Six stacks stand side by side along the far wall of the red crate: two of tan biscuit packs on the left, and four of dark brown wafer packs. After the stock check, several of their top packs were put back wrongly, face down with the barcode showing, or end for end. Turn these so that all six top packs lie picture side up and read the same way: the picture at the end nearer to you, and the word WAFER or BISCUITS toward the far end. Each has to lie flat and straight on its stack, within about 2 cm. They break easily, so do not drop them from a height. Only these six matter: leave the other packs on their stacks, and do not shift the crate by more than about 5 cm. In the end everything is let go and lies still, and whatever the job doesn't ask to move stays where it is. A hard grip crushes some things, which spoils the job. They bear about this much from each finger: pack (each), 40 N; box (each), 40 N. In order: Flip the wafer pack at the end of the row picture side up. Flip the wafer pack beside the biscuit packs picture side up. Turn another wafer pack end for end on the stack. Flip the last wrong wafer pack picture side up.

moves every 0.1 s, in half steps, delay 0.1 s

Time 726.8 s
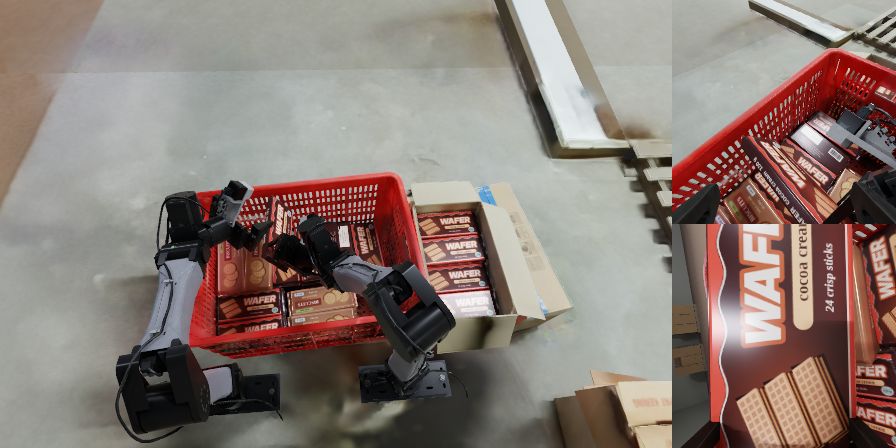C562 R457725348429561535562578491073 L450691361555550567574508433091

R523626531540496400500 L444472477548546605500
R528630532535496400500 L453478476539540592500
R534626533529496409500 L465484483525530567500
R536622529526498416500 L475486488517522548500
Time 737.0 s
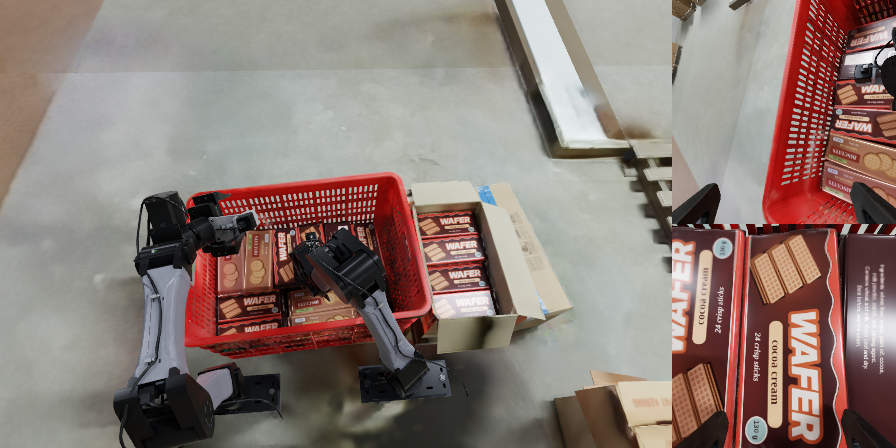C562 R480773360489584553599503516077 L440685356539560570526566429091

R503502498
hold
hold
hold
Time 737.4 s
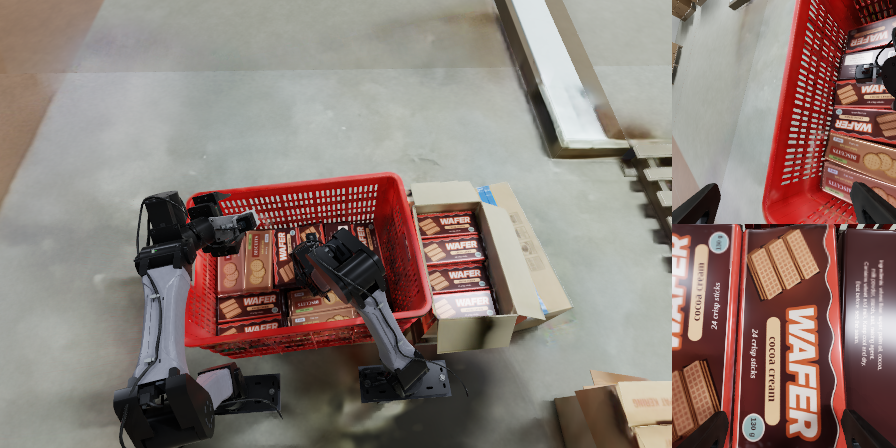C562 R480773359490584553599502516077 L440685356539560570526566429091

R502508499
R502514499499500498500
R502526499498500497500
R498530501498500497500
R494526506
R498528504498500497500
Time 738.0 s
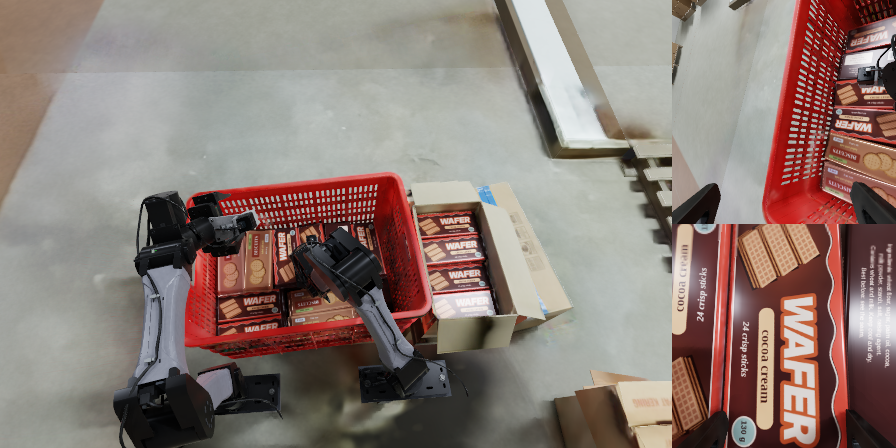C562 R481777359492585551599500516077 L440685356539560570526566429091

R502524499
R504522495
R504510495
hold
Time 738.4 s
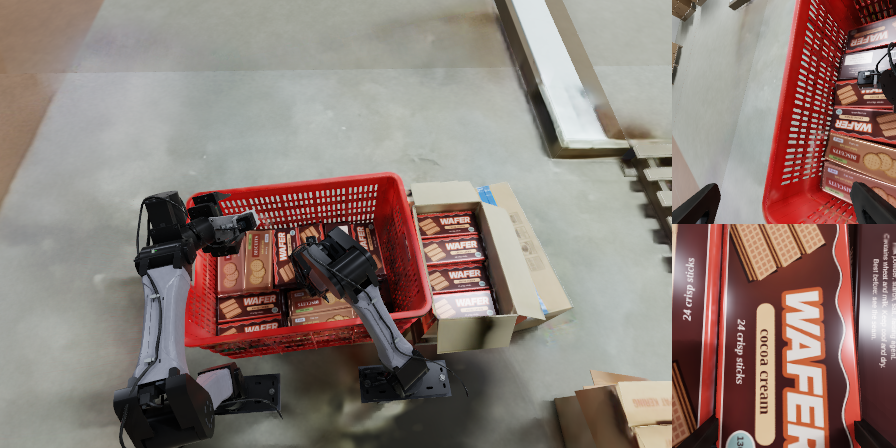C562 R481780359493586550599499515077 L440685356539560570526566429091

hold
R499502498500500500495
R499502498500500500495
R499502498500500500495
R500502500500500500505
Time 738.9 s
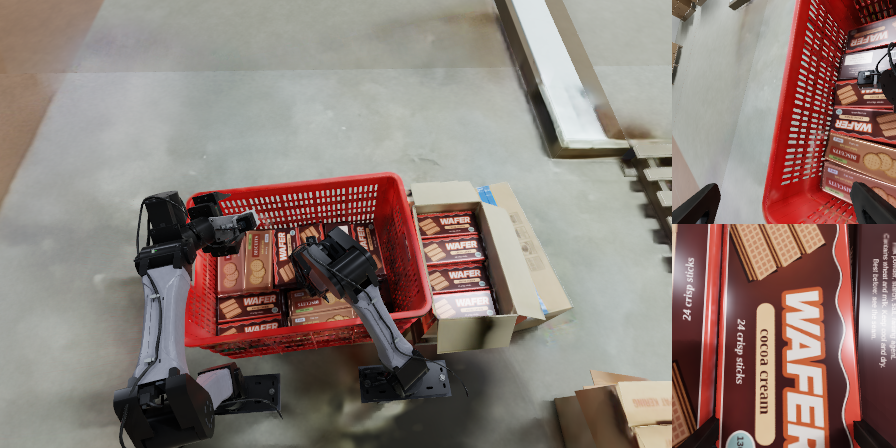C562 R481780359493586550599499515076 L440685356539560570526566429091

hold
R497488499502500503500
R494474499503498505500
R494444499508498509500 L506504501498502501500
R497412499512500511500 L512510500496504501500
R499378498515488512500 L529524497492510498500
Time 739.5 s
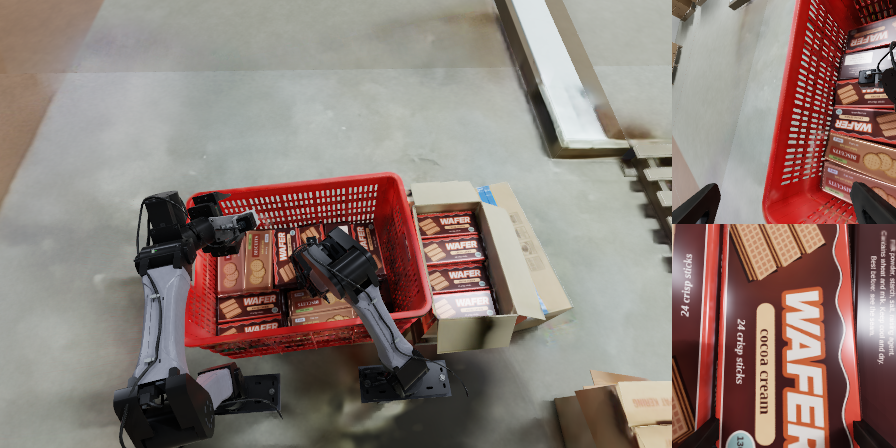C562 R482779358493586550599499515076 L440686356539560570526566429091

R492350510516476513500 L543536496487514499500
R498354511509440503500 L572552486483522499500
R511374505499410491500 L589566480476526499500
R526400495494386480500 L602576469474532500500
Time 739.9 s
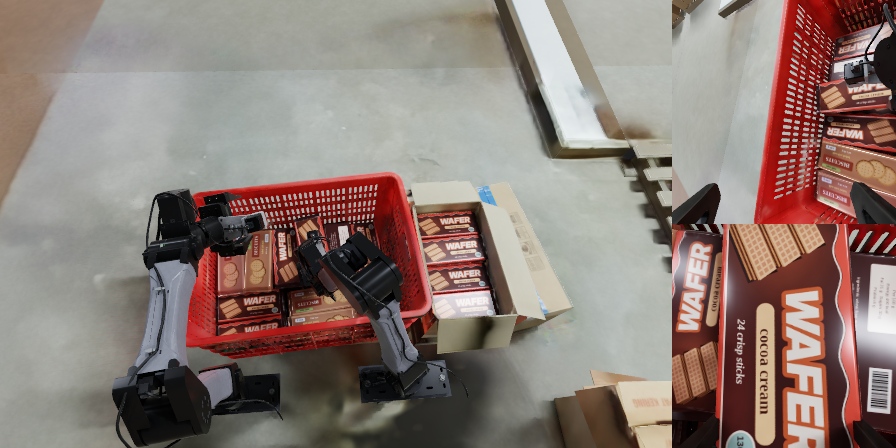C562 R484762357486585552596499528076 L447689357544562564521563425091

R528416481491370475500 L605586462471532500500
R521410481498360482500 L599596461467532500500
R512390490506354494500 L593596463467532500500
R508372495518360505500 L557600477465520501500
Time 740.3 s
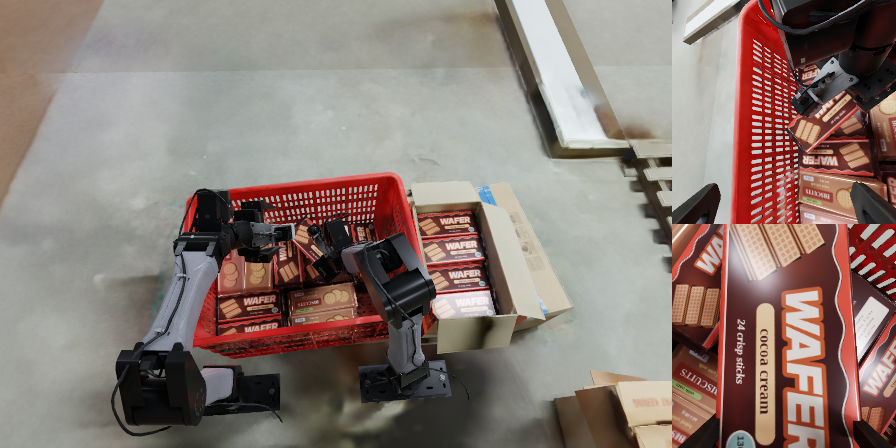C562 R494754357476591533569492572076 L463699354555569548506553416091

R508362490525368512500 L527598487465510501500
R500370478526386518500 L506586494469502501500
R496380472526404521500 L498570497474500500500
R486402468521426522500 L498546497483500499500
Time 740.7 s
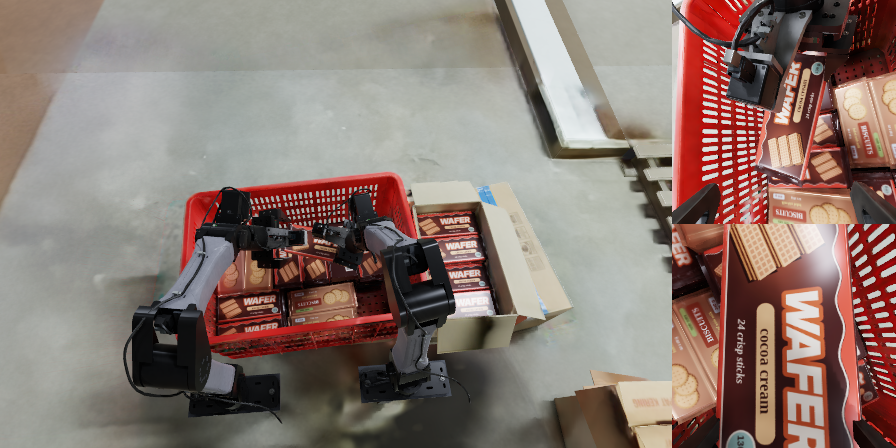C562 R500740359462590522522486596076 L468714353556576533502538408091

R480414473520444523500 L499528496488500500500
R475428480514462522500 L501512497494500499500
R475434490513476523500 L501506497
R474438498512484521500 L499504496
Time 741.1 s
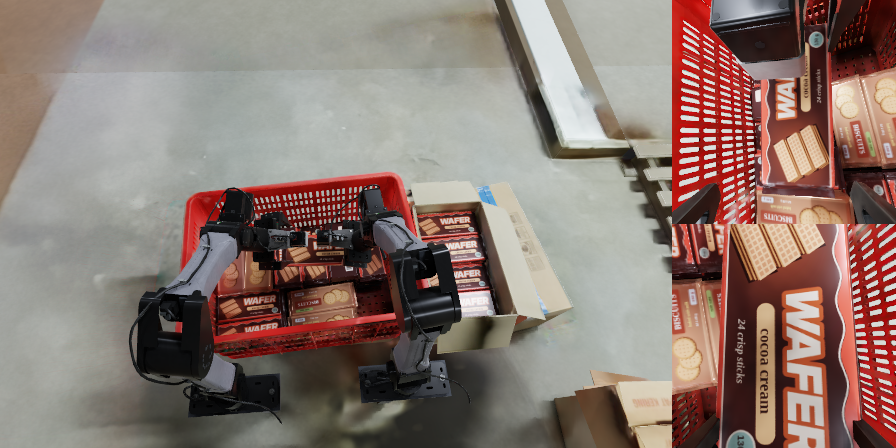C562 R501736356456589515500483599076 L468718353556578529501534406091

R474440500512488521500 L499506496
R475440502512490521500 L500506493
R476440504512492521500 L500506493
R478446503510494519500 L500504493
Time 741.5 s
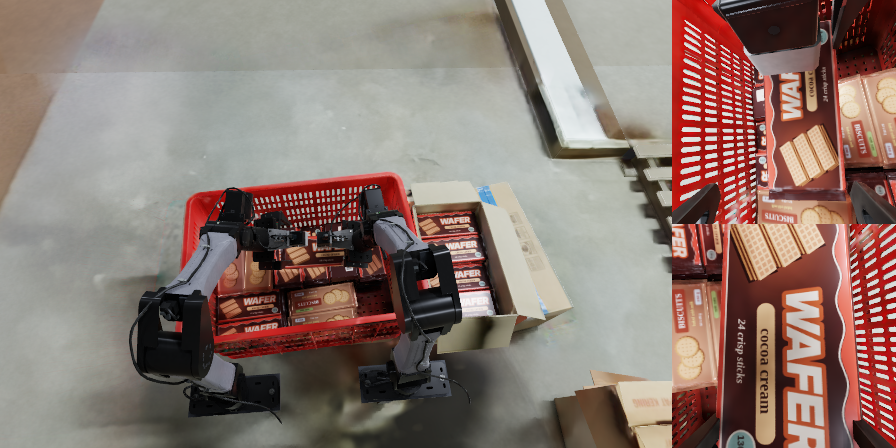C562 R501734356454588515497482598076 L467718354556578529502534406091

R481460503507494514500 L501504494
R484482498502496511500 L503502493
R491496497497498507500 L503502493
R497502495 L503500493
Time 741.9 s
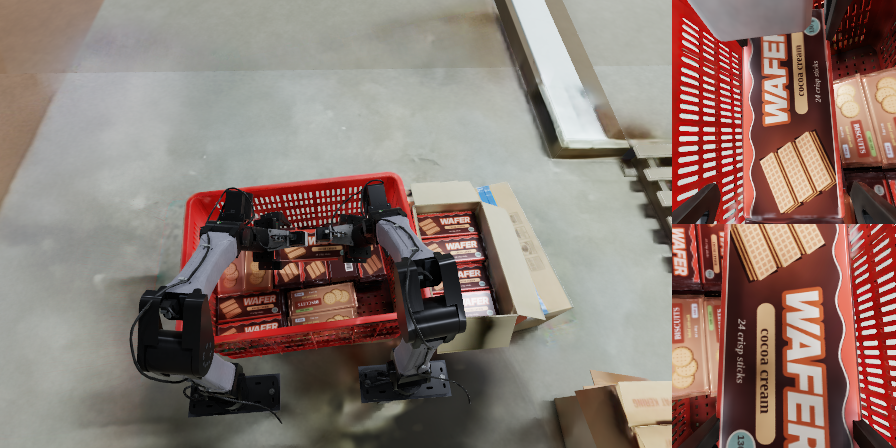C562 R498728357448583518496477597076 L467719354556578529502534406091

R499504496 L503500493
R502506499 L504500495
R502506499 L502498496
R502506499 L502498496
